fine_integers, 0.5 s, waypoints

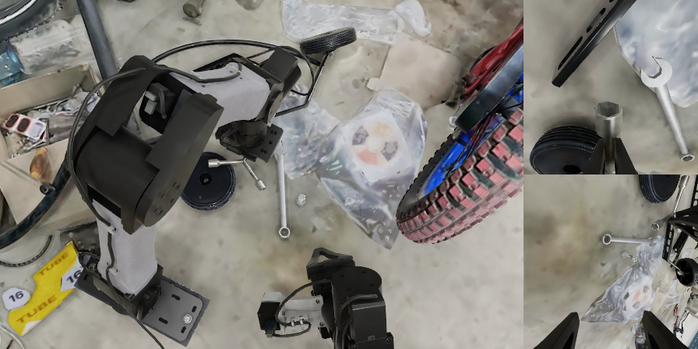R 161 -56 141, 45 38 -81, 62 52 59, 61. L 307 153 59, -7 2 -100, 1 -100 -2, 10. Camera 90 17 851, 23 11 -97, 45 -89 0
16108,-5582,14102,11686,25068,8197,6063,30736,15297,5856,-31217,-180,1056,954

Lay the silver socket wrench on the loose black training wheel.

16081,-5572,14123,11654,25092,8211,5970,27192,19319,7262,-31164,-3684,291,0
